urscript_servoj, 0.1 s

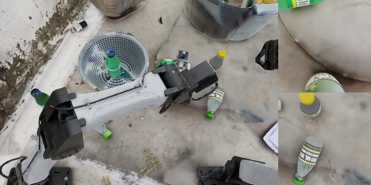R joints -13 77 96 -84 -6 -11, 275 -353 304, 44 1 -90, -1 -100 -1, 59. L joints -65 128 116 -57 -22 -46, 277 -131 128, 48 -14 -87, -26 -97 1, 28. Camera -19 -6 742, 41 -1 -91, -1 -100 1
servoj([-0.2245, 1.3495, 1.6831, -1.4654, -0.1011, -0.1924]) # right
rq_move(96) # right
servoj([-1.1301, 2.2289, 2.0203, -1.0008, -0.3818, -0.8039]) # left
rq_move(180) # left

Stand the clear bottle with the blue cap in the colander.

rq_move(94) # right
servoj([-1.1305, 2.2311, 2.0170, -1.0039, -0.3893, -0.8042]) # left
rq_move(194) # left
